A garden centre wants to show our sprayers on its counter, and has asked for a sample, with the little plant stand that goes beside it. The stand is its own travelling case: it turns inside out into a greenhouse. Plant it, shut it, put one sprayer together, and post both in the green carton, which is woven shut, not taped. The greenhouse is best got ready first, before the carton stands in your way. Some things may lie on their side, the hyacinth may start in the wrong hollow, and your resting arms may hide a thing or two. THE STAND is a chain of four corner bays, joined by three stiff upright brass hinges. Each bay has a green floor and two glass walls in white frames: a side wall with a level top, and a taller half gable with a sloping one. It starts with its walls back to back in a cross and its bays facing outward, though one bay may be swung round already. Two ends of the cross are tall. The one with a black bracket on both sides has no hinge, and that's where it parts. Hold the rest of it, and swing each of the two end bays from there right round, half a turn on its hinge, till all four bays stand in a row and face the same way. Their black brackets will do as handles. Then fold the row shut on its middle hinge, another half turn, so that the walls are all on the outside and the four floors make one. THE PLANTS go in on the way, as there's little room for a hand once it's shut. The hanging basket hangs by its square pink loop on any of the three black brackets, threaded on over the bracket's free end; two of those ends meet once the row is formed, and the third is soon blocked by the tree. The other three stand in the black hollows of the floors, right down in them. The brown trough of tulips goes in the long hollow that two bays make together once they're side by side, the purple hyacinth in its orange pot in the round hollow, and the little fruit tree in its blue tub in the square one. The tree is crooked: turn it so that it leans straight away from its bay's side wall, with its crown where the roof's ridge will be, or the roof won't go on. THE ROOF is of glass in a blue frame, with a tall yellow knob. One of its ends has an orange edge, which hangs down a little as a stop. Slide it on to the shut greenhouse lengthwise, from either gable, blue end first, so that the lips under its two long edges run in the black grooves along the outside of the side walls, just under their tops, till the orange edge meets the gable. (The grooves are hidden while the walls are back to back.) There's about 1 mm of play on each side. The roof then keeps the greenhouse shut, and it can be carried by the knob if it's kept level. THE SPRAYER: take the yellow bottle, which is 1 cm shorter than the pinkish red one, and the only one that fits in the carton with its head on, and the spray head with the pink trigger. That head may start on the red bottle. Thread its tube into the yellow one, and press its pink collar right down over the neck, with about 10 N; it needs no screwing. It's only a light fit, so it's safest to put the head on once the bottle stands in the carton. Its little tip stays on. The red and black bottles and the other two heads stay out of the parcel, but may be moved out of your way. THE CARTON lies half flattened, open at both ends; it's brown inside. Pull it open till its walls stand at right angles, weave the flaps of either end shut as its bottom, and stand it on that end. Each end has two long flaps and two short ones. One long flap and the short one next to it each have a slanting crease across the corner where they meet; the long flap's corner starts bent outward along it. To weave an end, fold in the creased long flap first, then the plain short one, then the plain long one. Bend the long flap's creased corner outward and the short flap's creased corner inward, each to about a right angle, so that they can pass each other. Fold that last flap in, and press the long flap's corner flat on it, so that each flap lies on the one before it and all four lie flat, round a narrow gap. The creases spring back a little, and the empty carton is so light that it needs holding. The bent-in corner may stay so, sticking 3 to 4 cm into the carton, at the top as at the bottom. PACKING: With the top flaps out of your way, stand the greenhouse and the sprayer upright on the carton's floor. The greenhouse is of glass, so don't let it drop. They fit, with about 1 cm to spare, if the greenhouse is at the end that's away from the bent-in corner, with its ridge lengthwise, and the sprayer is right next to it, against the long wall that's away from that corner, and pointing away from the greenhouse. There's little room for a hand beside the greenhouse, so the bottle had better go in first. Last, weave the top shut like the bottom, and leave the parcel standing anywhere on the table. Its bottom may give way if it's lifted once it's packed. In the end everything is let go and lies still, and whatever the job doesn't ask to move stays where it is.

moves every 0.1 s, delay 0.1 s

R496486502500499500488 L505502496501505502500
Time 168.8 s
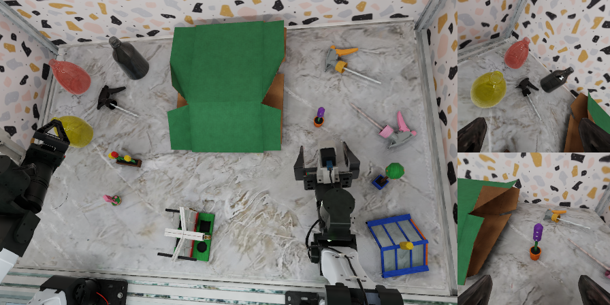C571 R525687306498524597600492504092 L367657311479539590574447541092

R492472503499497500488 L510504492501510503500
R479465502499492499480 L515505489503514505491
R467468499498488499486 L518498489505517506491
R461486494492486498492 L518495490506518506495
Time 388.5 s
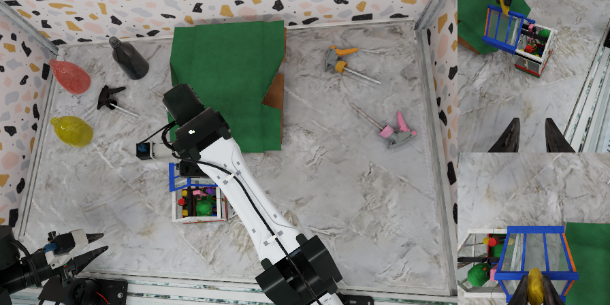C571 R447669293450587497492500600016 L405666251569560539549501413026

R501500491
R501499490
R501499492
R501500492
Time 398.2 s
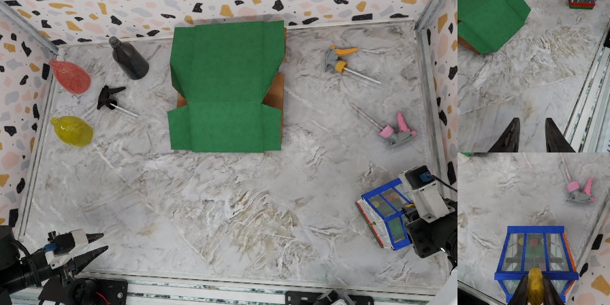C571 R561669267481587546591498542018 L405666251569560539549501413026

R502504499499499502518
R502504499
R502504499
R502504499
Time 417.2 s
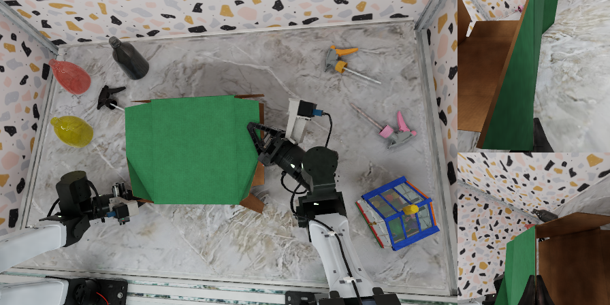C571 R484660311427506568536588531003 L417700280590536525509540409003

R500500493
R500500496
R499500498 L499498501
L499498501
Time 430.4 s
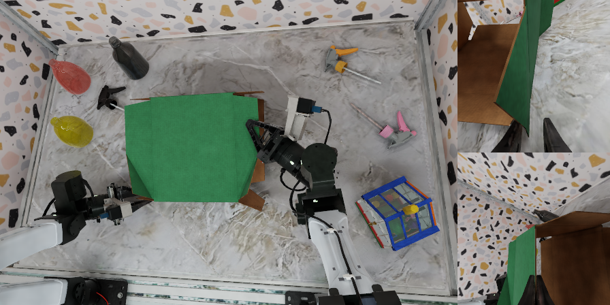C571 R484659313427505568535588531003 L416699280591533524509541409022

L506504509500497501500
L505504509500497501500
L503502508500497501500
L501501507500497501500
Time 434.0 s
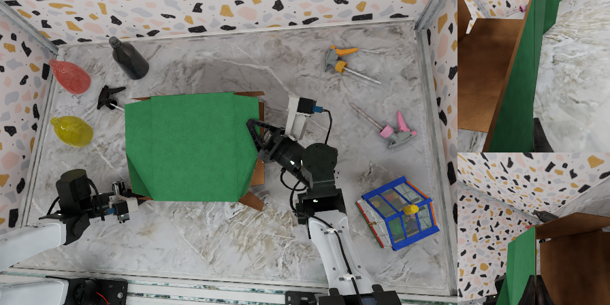C571 R484659313427505569536588531003 L417700281590536525511535407003

L501500497497501499499
L501500497497501499499
L501500497
L501500497
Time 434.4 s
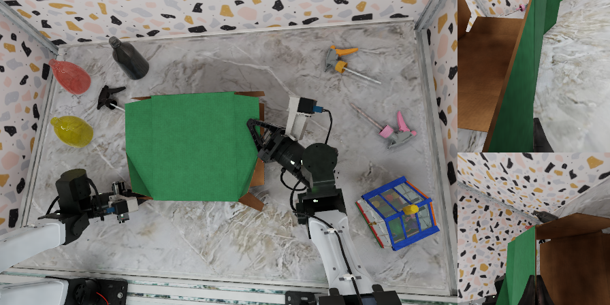C571 R484659313428505569536588530003 L417700281590537524511534407003

L501500497
L501500497
L501500497499501498523
L501500497499501499523
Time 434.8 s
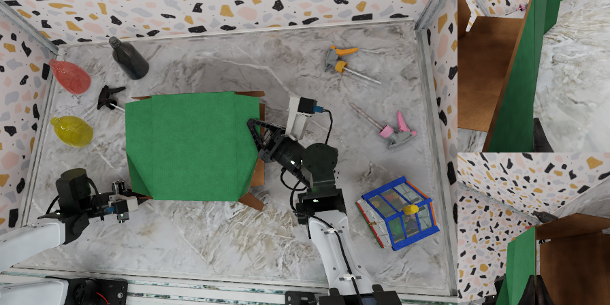C571 R484659313428505569536588531003 L417700281590537523511532406008

L501500498500501499516
L501498500503501499500
L501497502504501499500
L501497502505501499500
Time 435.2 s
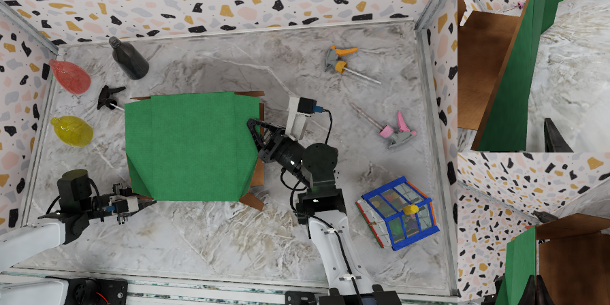C571 R484659313428505569536588531003 L417701280590538522512527405024

L488491499505501499500
L475486496506501500500
L470468502507501500500
L472453509508503500500
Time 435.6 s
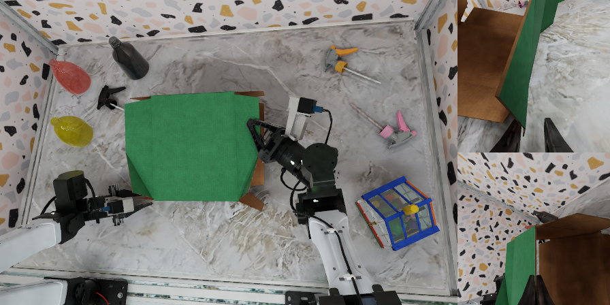C571 R484659313428505569536588531003 L412698280589539524515526405024

L484442513507505499500
L492439513504505499500
L498438507501504498495
L498435504500502498495
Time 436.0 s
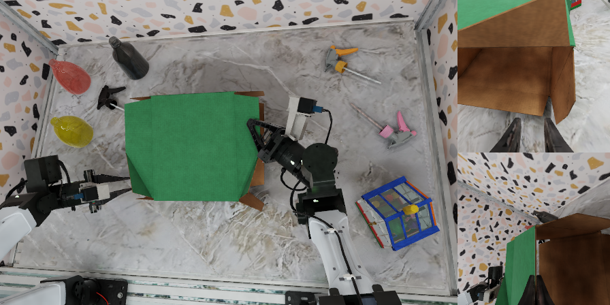C571 R484659313428505569536588531003 L408679287590538524512531406023

L499432498500501498495
L500431494
L500432487498501499495
L501433483496500498500
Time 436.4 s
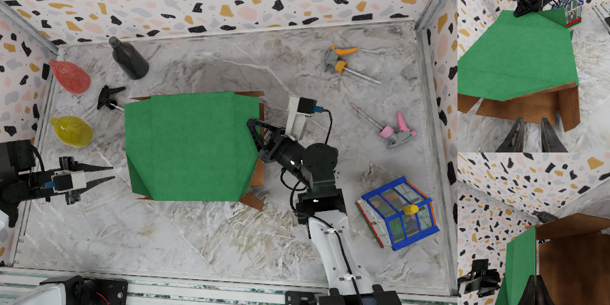C571 R484659313428505569536588531003 L408657288590537524512531406016

L500437477491498498493
L500442472487496497494
L498466476481494497489
L496489483478492497492
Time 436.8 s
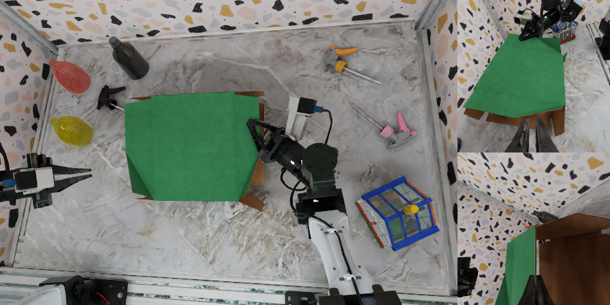C571 R484659313428505569536588531003 L408637281590538522514522403000

L495519493480493498500
L493535501487494500500
L493545506492495501500
L493545508498496502500
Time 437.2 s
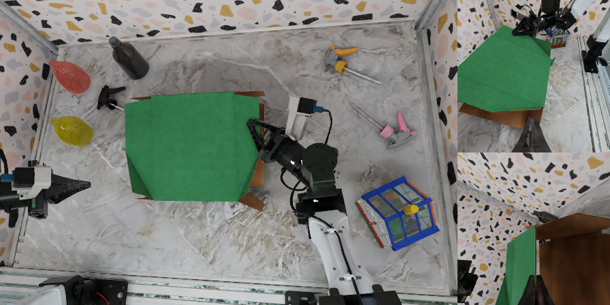C571 R484659313428505569536588531003 L408646277590541516520496402000

L493537509505497502500
L493531509508498503500
L494524510510498503500
L494517510510499503500
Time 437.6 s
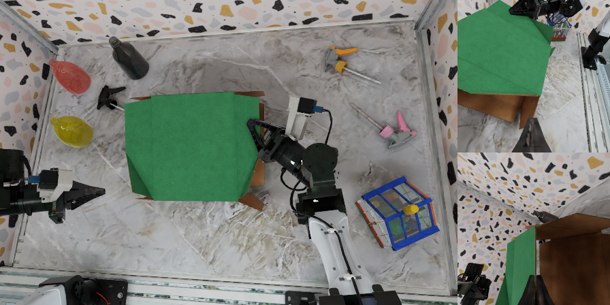C571 R484659313428505569536588531003 L408656276590541516521491403000

L494514509510499503500
L495512508510499503500
L495512507509499503500
L495511507509499503500
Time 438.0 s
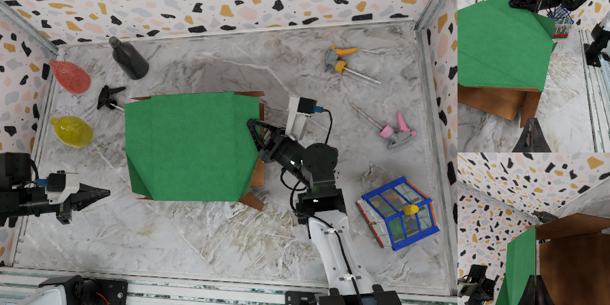C571 R484659313428505569536588531003 L408662276590541517522493403000

L495510507508499503500
L495510507508499503500
L495510506508500503500
L495507507508500503500
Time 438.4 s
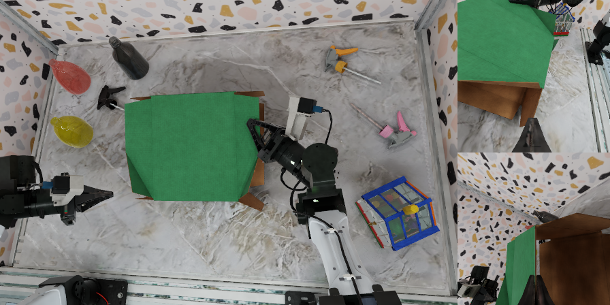C571 R484659313428505569536588531003 L408664276589541517522493403000

L495504507508500503500
L495503507508500503500
L495503507508499503500
L495503507507499503500
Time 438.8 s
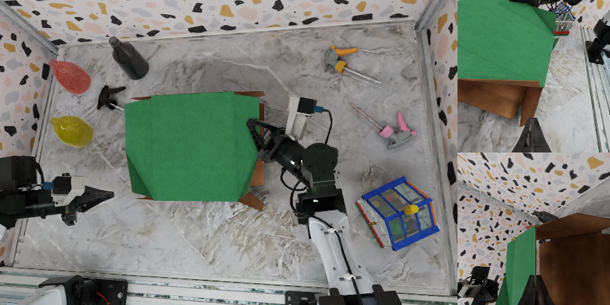C571 R484659313428505569536588531003 L408665276589541517522493403000

L495503506507500503500
L495502506507500502500
L495502506507500502500
L495502507507500502500
L495502507508500502500
L495502507508500502500
L495502507508500502500
L495502507507500502500
L495502507507500502500
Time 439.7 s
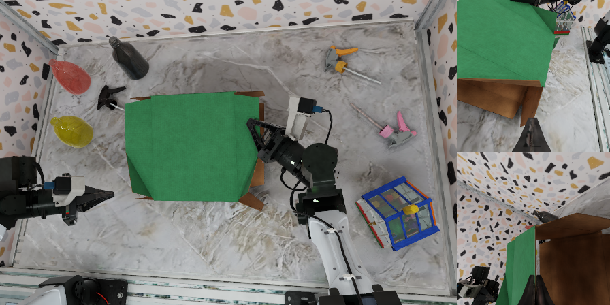C571 R484659313428505569536588531003 L408665276589541518522494403000

L496502506506500502500
L497502505505500502500
L497502505505500502500
L497502504505500502500
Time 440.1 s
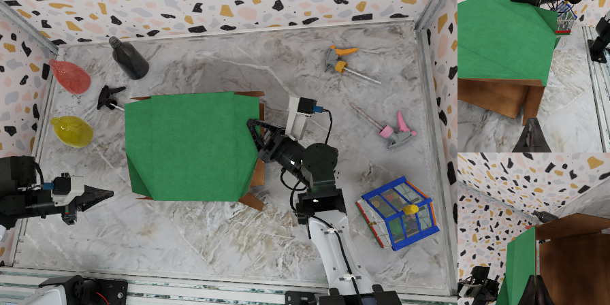C571 R484659313428505569536588531003 L407665277589541518522496403000

L497502504505500502500
L497502504505500502500
L497502504505500502500
L497502504504500502500
L497502504504500502500
L497502503504500502500
L497502503504500501500
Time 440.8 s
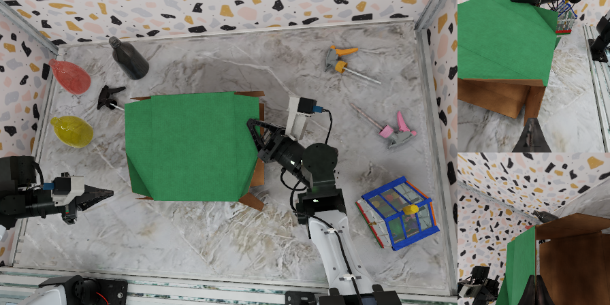C571 R484659313428505569536588531003 L407665277589541519522497402000

L497502503503500501500
L498502503503500501500
L498501503503500501500
L498501503
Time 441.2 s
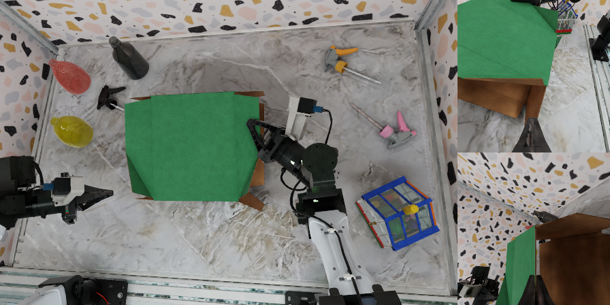C571 R484659313428505569536588531003 L407665277589541519522498402000

L498501503
L498501503
L498501503
L499501502
L499501501
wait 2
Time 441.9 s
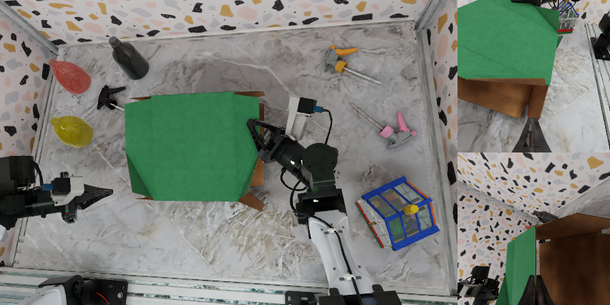C571 R484659313428505569536588531003 L407665278589541520522500402000

hold
L514505502
L528508503
L535505505
L534496512
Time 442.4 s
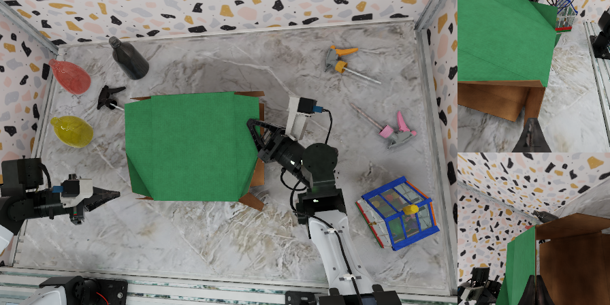C571 R484659313428505569536588531003 L413669275589542517519499402000

L528488518502496499500
L526486518501496499500
L524488519501496499500
L524491520501496499500
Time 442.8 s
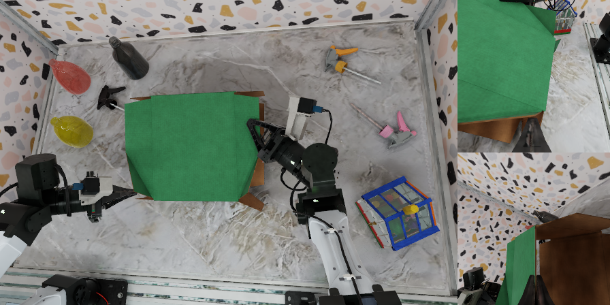C571 R484659313428505569536588531003 L422667278589543517520499402000

L517492518502497499500
L511493515502497499500
L492490506502497499500
L477489500503498499500
